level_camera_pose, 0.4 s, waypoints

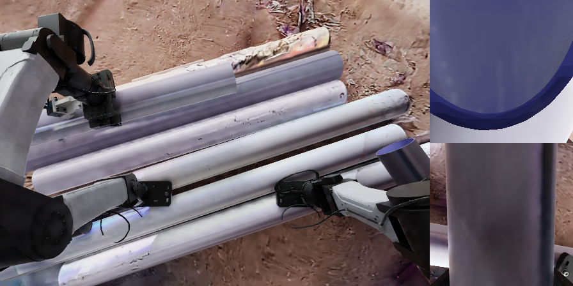R 501 508 -35, 13 93 -35, -88 -5 -48, 85. L -268 519 182, 2 100 0, -26 1 97, 85. Camera 707, -1 99 17, 100 1 0
R625627241513593465412495452085 L433630296502600500474501597085

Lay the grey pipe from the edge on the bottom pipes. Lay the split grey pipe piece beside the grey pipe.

R628624259527593475432500427066 L446634284504599488471512595071
